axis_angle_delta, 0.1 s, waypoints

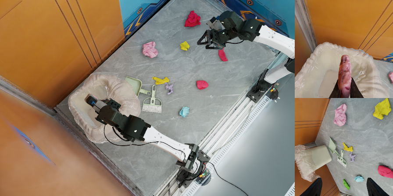R 371 -155 246, 48 50 -71, -50 -51 -70, 71. L 514 409 357, 86 -3 -50, 8 -98 18, 14. Camera 190 471 1410, 17 -20 -97, -74 -67 1

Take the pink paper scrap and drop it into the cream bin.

right position: 0.0 0.0 -0.1; rotation: 0.14 0.09 0.99 0.4; gripper: 7.2
left position: 0.3 0.2 -0.9; rotation: 0.01 0.99 0.10 1.0; gripper: 0.9
